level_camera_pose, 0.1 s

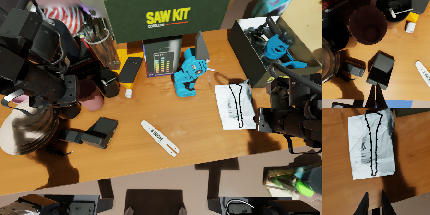R 308 431 204, 8 86 50, 99 -3 -12, 17. L -251 357 227, -6 95 32, 99 1 16, 0. Camera 556, 0 87 49, 100 1 0
R577608301508586550599497488017 L437589307494595532599501516000

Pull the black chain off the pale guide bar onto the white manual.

R577599302505589546599500490018
